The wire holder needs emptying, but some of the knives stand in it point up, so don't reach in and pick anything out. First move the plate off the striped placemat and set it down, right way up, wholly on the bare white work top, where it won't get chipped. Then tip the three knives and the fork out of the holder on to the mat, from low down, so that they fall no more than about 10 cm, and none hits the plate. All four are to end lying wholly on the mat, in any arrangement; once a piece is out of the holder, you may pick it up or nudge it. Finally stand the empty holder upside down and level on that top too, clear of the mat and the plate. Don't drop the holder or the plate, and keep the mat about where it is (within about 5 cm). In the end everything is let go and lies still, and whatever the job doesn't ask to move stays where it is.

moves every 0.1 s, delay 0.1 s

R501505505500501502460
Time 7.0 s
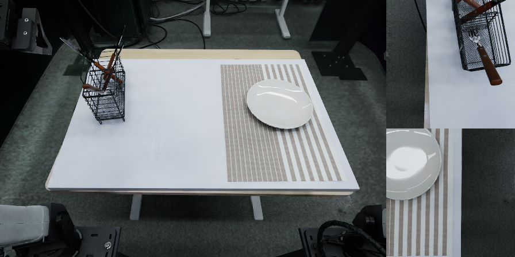C555 R599564335500589546600500500094 L423564337501588547600500499094

R501510511500502505460
R502520521500504510460
R503527530501506514473
R502524530502507514483
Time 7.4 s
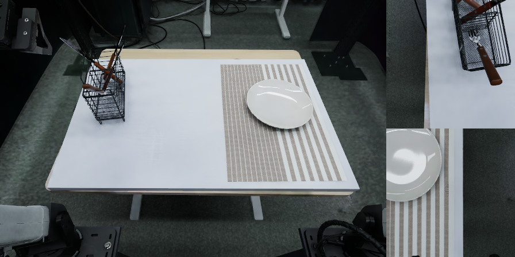C555 R600569337498590544600503498039 L423564337501588547600500499094

R502524531504507515500
R502523532506508517500
R503527533505509518500
R503530533505509519500
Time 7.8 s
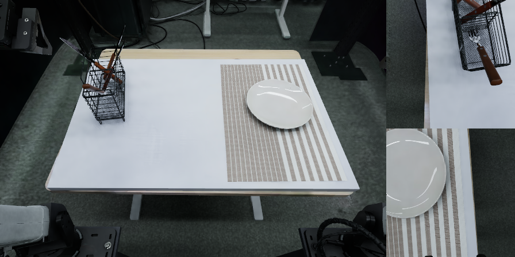C555 R602579345490589544598516490029 L423564337501588547600500499094

R502531533506509520500
R502528530506509519500
R501529529506509520500
R499530528507509520500
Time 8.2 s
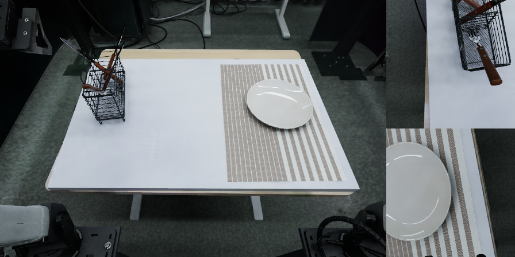C555 R604592352479587546592532480029 L423564337501588547600500499094

R498529524506508519500
R494530520507509521500
R491530518508510522500
R491521514507509519500
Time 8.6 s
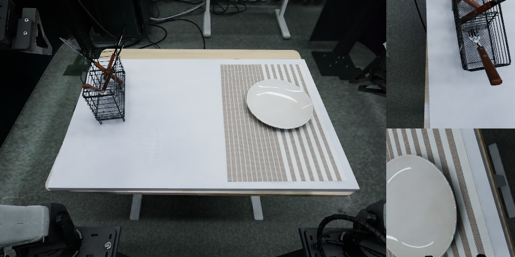C555 R604605356470581550583548472029 L423564337501588547600500499094

R489516508508510520500
R486512502511511521500
R483514487511512524500
R482505480512513524500
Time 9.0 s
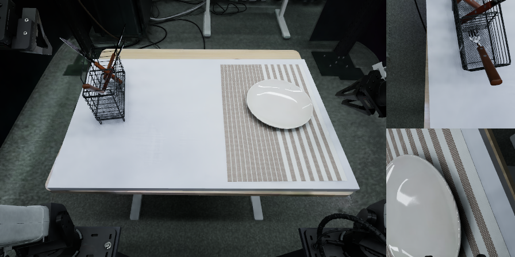C555 R601617354461574554569563463029 L423564337501588547600500499094

R489488493514509517500
R490485492514508516500
R489489487514508517500
R488494481511507517500
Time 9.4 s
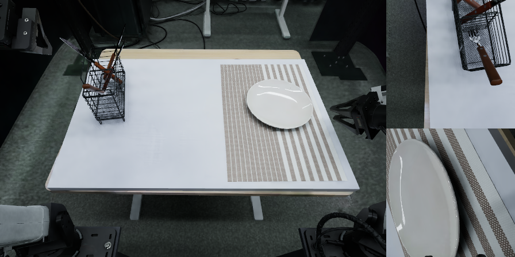C555 R597622346456563564551576460029 L423564337501588547600500499094

R485497480509506517500
R484498483509505517500
R486496487508504513500
R487500496507503510500
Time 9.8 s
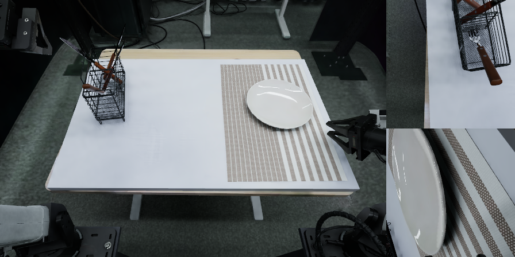C555 R592627337453555570534584457029 L423564337501588547600500499094

R489501505507502507500
R491501507506501505500
R489502510504500504500
R491500514505500502500
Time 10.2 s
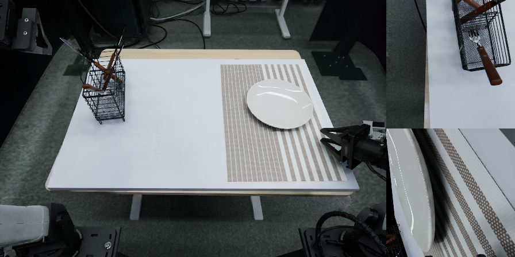C555 R590630336453550572527586457029 L423564337501588547600500499094

R492501514504500501500
R495502512503501501500
R497501512503501500500
R497500510503501500500
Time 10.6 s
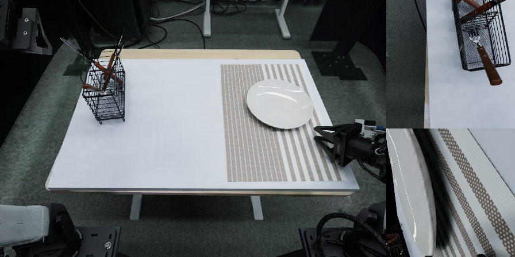C555 R587632339452549573525587459029 L423564337501588547600500499094

R498495508504500500500
R500490507505499500500
R500490505504499500500
R499492504503499500500
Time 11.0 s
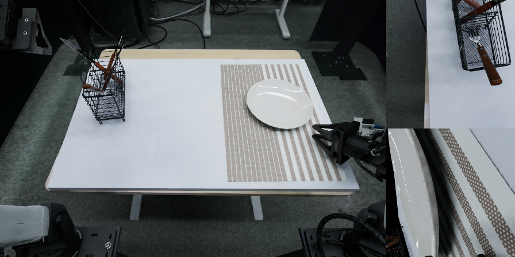C555 R587632340452548574525588460029 L423564337501588547600500499094

R499492504503499500500
R499492504503499500500
R499492504503499500500
R499492504503499500500
R499492504503499500500
R499492504503499500500
R499492504503499500500
R499494504503499500500
R500495503
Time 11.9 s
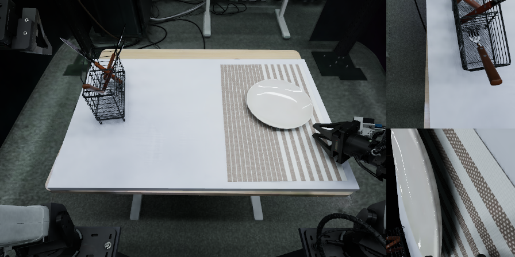C555 R587631340452547574525588460029 L423564337501588547600500499094

R500495503
R499496503
R499496503
R499496502
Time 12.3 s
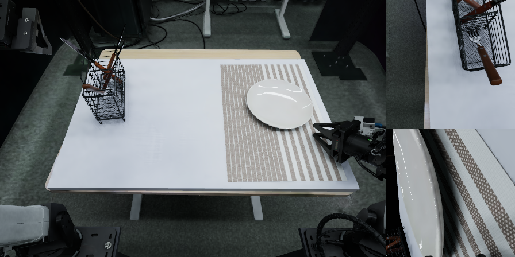C555 R587631341452547575525589461029 L423564337501588547600500499094

R499496502
R499496502
R499496502
R499496502
R499496502
R499496502
R499496502
R499497502
R500497502
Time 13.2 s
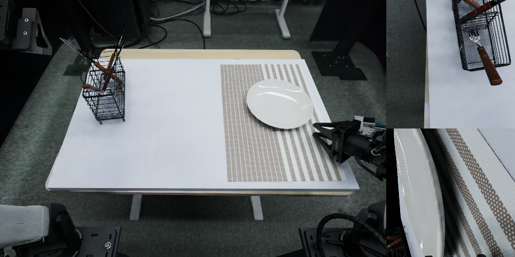C555 R587631341452546575525589461029 L423564337501588547600500499094

R500497502
R500497502
R500498502
R499500508
R498503514501501499500
